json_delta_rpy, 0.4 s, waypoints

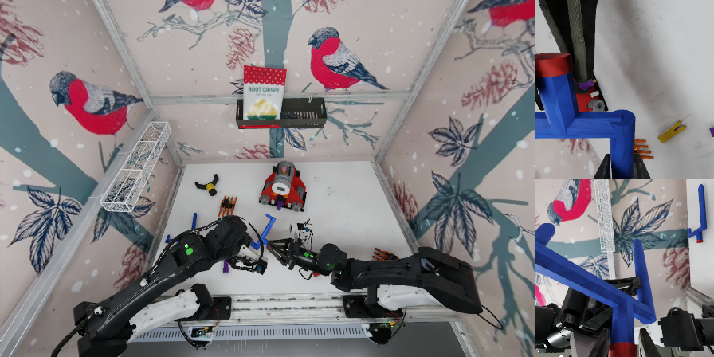R 142 55 240, 35 93 6, -9 10 -99, 21. L 160 132 231, 48 -38 -79, -60 52 -61, 15. Camera -124 54 897, 64 1 -77, -1 -100 -2

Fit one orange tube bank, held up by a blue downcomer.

{"right": {"position": {"x": 0.0, "y": 0.0, "z": 0.3}, "rotation": {"roll": 0.0, "pitch": 0.1, "yaw": 0.0}, "grip": 0.04}, "left": {"position": {"x": -0.7, "y": -0.4, "z": -0.1}, "rotation": {"roll": 0.3, "pitch": -0.1, "yaw": -0.5}, "grip": 0.02}}
